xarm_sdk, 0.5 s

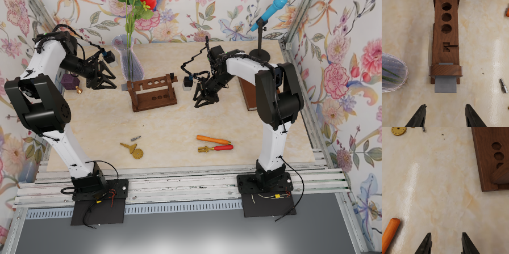R 317 -67 100, -14 61 -78, 99 12 -8, 33. L 376 256 174, 10 -63 -77, -98 -18 2, 47. Camera -191 -34 829, 47 -1 -88, -4 -100 -1
right.set_servo_cartesian([316.8, -67.0, 100.3, -173.9, -38.6, 93.3])
right.set_gripper_position(297)
left.set_servo_cartesian([376.5, 255.9, 173.7, 178.9, -39.7, -78.9])
left.set_gripper_position(426)

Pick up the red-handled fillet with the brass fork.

right.set_servo_cartesian([253.7, -96.0, 97.6, -177.9, -21.5, 91.5])
right.set_gripper_position(309)
left.set_servo_cartesian([376.2, 255.8, 175.8, 178.8, -39.7, -79.0])
left.set_gripper_position(435)
